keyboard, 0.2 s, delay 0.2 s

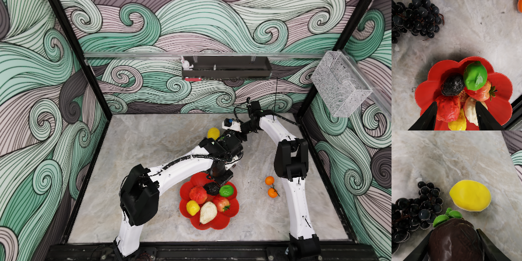R 167 813 650, -69 71 13, 3 -16 99, 56. L 95 745 383, 17 97 16, 62 2 -78, 53. Camera 883, 0 76 64, 100 0 0

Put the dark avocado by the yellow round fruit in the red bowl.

R> a2 r10 s27 q1 x40 L> a22 f3 w17 i2 q3 l1
